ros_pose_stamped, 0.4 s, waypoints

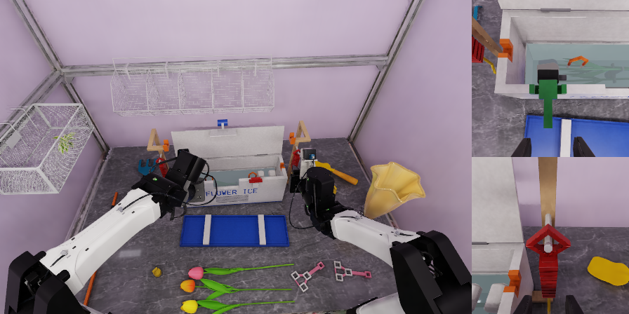R 439 -222 179, 95 1 -30, 1 -100 0, 30. L 365 131 194, 61 -1 -79, 1 -100 2, 37. Camera -62 11 809, 67 -3 -74, -5 -100 -1
right_pose: {position: {x: 0.4390, y: -0.2222, z: 0.1786}, orientation: {x: -0.808, y: -0.006, z: -0.590, w: 0.003}}
right_gripper: {position: 0.0299}
left_pose: {position: {x: 0.3654, y: 0.1312, z: 0.1944}, orientation: {x: 0.946, y: 0.010, z: 0.323, w: 0.010}}
left_gripper: {position: 0.0365}

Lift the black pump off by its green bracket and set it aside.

right_pose: {position: {x: 0.4390, y: -0.2222, z: 0.1787}, orientation: {x: -0.807, y: -0.006, z: -0.590, w: 0.003}}
right_gripper: {position: 0.0308}
left_pose: {position: {x: 0.3675, y: 0.1318, z: 0.1746}, orientation: {x: 0.953, y: 0.009, z: 0.302, w: 0.001}}
left_gripper: {position: 0.0364}
